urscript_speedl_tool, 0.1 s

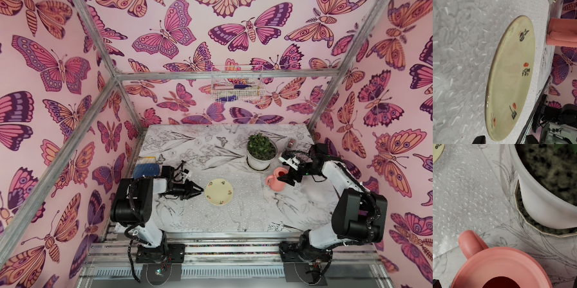R 313 764 442, -62 71 33, 48 2 88, 92. L -91 849 378, 88 45 12, 44 -89 8, 27. Camera 895, -1 78 63, 100 1 0

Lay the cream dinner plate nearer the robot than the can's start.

speedl(in_tool([0.059, 0.130, -0.073, -0.60, -0.07, 0.68]), a=5) # right
rq_move(1) # right
speedl(in_tool([0.001, -0.030, 0.023, 0.00, 0.00, 0.00]), a=5) # left
rq_move(183) # left
